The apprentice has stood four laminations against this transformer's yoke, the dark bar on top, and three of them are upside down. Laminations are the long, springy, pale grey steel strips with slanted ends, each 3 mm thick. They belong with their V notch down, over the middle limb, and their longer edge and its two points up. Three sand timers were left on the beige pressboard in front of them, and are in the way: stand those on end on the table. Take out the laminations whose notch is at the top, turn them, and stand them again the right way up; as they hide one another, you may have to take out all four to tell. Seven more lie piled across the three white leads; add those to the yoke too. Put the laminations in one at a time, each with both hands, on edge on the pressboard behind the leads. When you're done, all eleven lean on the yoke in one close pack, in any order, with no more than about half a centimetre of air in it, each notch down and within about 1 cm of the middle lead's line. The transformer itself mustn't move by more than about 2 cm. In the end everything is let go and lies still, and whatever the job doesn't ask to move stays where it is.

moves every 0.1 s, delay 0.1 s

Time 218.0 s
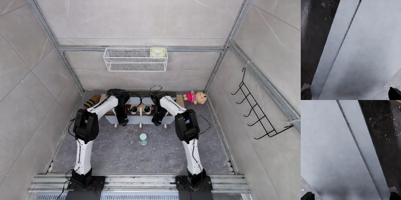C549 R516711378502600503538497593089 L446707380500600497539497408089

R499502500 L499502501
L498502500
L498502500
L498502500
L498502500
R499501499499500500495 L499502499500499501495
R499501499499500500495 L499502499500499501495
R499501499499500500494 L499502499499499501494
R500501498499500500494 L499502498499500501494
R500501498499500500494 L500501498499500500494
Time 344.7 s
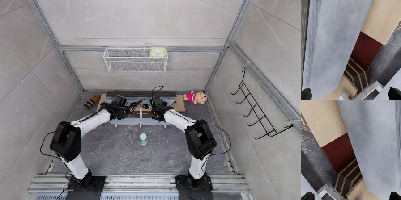C549 R516693393506573568528434569089 L446686393496576565531563429089

R503515467466504502500 L496527466465497499500
R505515466468504502500 L494526467467497499500
R504512469473503501500 L494522470472497500500
R503508471476502502500 L496518473475498499500
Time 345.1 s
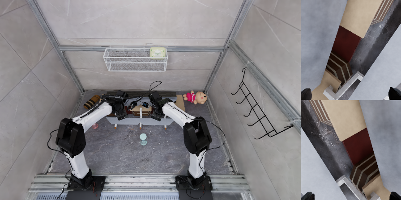C549 R515696388506588547533453582089 L446689388497590544535542416089

R501506474477502503500 L498516475477498499500
R500504478480502503500 L498514479480498499500
R498503481482501503500 L499513481481499498500
R496502482483501504500 L501512483482499498500
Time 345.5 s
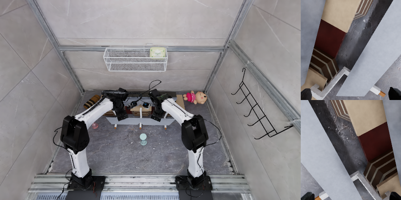C549 R514697384504594534536467587089 L447690385498595530538529412089

R497501484486500503500 L501511486485500498500
R499501486490500502500 L500511487489500499500
R502501487492500501500 L498511487491500501500
R502500489493500500500 L497511490492500501500
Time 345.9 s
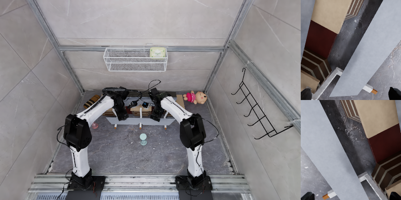C549 R513697382502596528537474589089 L448690384501597524539522410089

R502500490494500500500 L497510491493500501500
R502500491494500500500 L497510492494501501500
R502500493496500500500 L497508494495501501500
R501500496497500500500 L498505496497500501500
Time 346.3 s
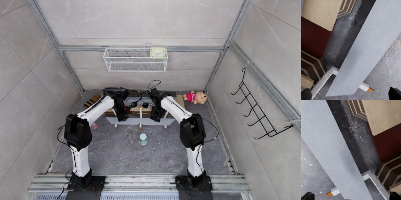C549 R513697381502597525537477590089 L447692382500598520539518410089

R501500497 L498503498
hold
hold
hold
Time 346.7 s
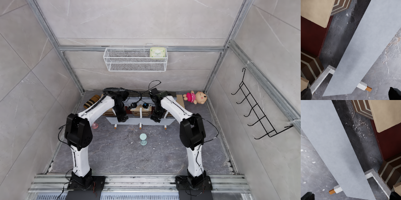C549 R514697379502598522537479590089 L447693381500598518539516409089

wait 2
R499515500496497500500 L500515501496504500500
R498527499493495500500 L499528501492507501500
R498528499493495500500 L499528501492507501500
R498528499493494499500 L500528501492507501500
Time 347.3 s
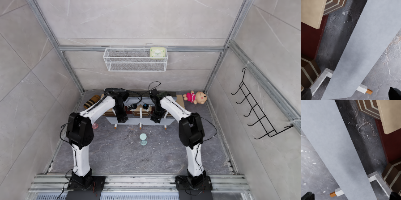C549 R514703379502599516536484592089 L446700382499599511536511407089

R498524498493494500500 L501521501494507500500
R498524498493494500500 L502518501495506499500
R498517499495495500500 L501513501496505499500
R498513500496496501500 L501511501497504499500
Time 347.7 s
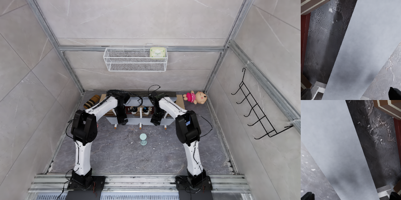C549 R514711378503600509533491594089 L446706382499600504531505405089

R498509500497496501500 L502509502497503499500
R498509501497496501500 L502509501497503499500
R499510500497497500500 L502510500497502499500
R498510499497497500500 L501510498496502500500
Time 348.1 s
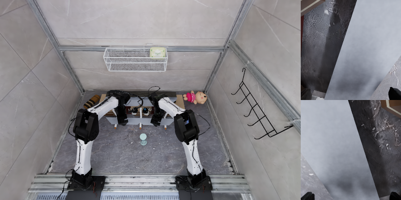C549 R513713378502600507532493594089 L446709383499600502528502404089

R498510498496497501500 L501509498496501500500
R499510499496497501500 L502510499496501499500
R499508498497498501500 L501507497496501499500
R500505497497498500500 L500504497497501500500
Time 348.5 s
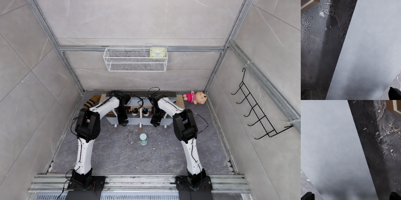C549 R513716379502600504531496595089 L446712383500600500528500404089

R500502497 L500501497
R500502497 L500500497
R500502497 L500500496
R500502496 L500501496
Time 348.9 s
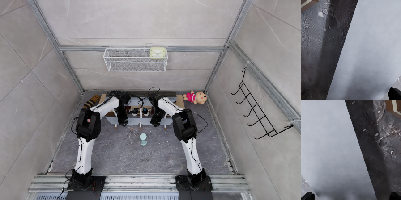C549 R513716379501600504531496595089 L446712383500600499527499404089

R500502497 L500501497
R500501498 L501501498
hold
hold
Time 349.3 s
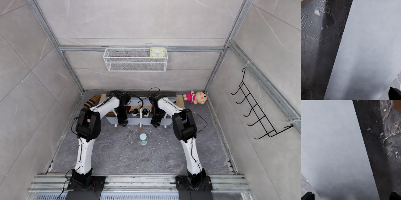C549 R513717378501600502530498595089 L446712382499600498527498404089

hold
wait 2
R500500500500500500495 L500500500500500500495
R500500500500500500495 L500500500500499500495
R500500500500500500494 L500500500500499500494
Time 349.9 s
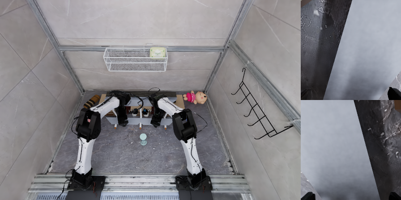C549 R513717378501600502530498595086 L446712382499600497527498404086

R500500500500500500494 L500500500500500500494
R500500500500500500494 L500500500500500500494
R500500500500500500494 L500500500500500500494
R500500500500500500494 L500500500500500500494
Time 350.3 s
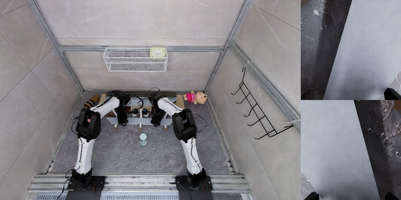C549 R513717378501600502530498595077 L446712382499600497527498404077

R500500500500500500494 L500500500500500500494
R500500500500500500494 L500500500500500500494
R500500500500500500494 L500500500500500500494
R500500500500500500494 L500500500500500500494
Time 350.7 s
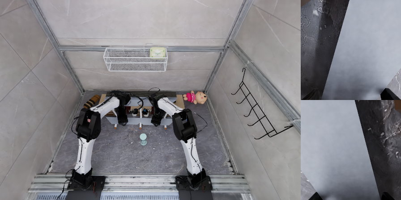C549 R513717378501600502530498595069 L446712382500600497527497404069

R500500500500500500494 L500500501500500500494
R500500500500500500495 L500500501500500500495
R500500500501500500495 L500500500500500500495
R500500500501500500507 L500500500501500500507
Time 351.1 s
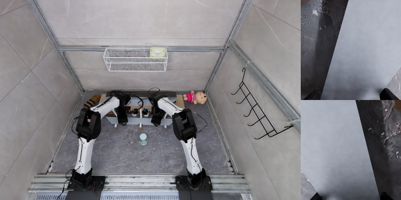C549 R513717378501600502530498596067 L446712382499600497527497404068

hold
hold
hold
hold
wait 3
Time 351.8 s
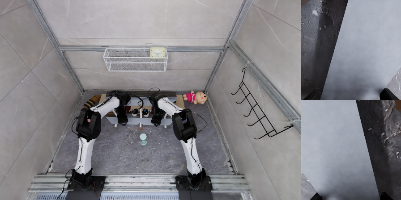C549 R513717378501600502529498596067 L446713382499600497527497404068

R501497499 L499497499
R500495500 L500495500
R499482499505500500500 L500483499505499499500
R499470498509501501500 L501470498509499499500
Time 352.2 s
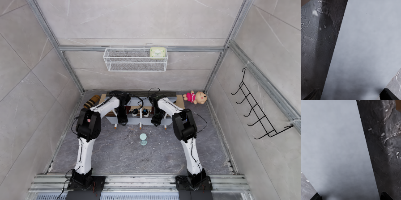C549 R513717378501600502529497596067 L446713382500600498527498404068

R500451499516501501500 L501451498516498499500
R500435502522502501500 L502434501522497499500
R500425509527503501500 L503424507527496498500
R500424513529503502500 L504422511529495498500
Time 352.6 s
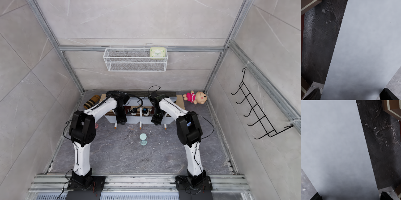C549 R513706377500599515529486595067 L446702380501600510527509404068

R500433519529504502500 L504432516529494497500
R498442522529505503500 L505441519529493497500
R497452528530506504500 L505451525530493495500
R495456534531507506500 L506455531531493494500
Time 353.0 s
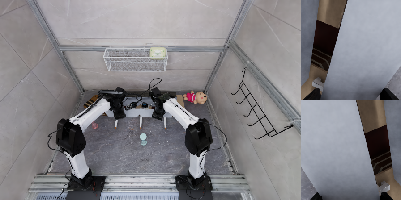C549 R513688380500592540528462588067 L446683382501594535528533410068

R495458540533507508500 L507457537533493493500
R495456544535508510500 L507455542536493492500
R494456544537508511500 L507455544537493490500
R493453545539508512500 L507452544539493489500
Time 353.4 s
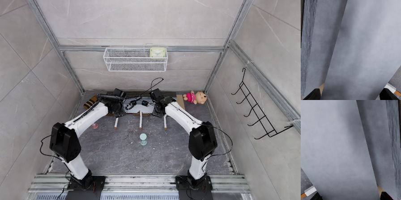C549 R514684389500579561527441576067 L447679388501582557529555421068

R494452544541508514500 L506452543540493488500
R494451543542508515500 L506451541542493487500
R495452540543508516500 L505452539543493486500
R496450539544508516500 L504450538544493485500
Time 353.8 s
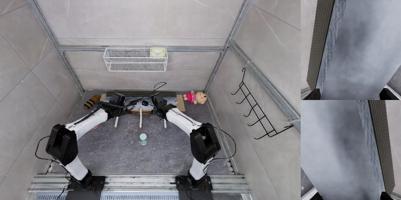C549 R514684397500561579527424559067 L447680395501565576529572437068

R498448537545508517500 L503449536545494486500
R499445536546508517500 L502446536546494486500
R499451532543507515500 L501451532543494487500
R500459529540506514500 L501459529539495488500
